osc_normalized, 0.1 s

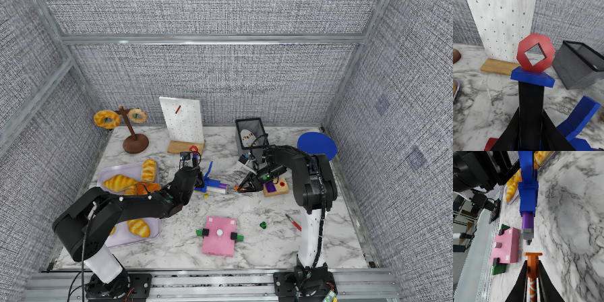R 325 -105 74, -24 84 -49, 78 -14 -61, 14. L 389 74 125, 90 -14 -41, -7 -98 17, 25. Camera -128 -44 878, 63 -1 -78, -1 -100 0

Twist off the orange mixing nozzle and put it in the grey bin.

[0.000, 0.000, 0.000, 0.000, 0.000, 0.000, 1.00, 0.000, 0.000, 0.000, 0.000, 0.000, 0.000, 1.00]
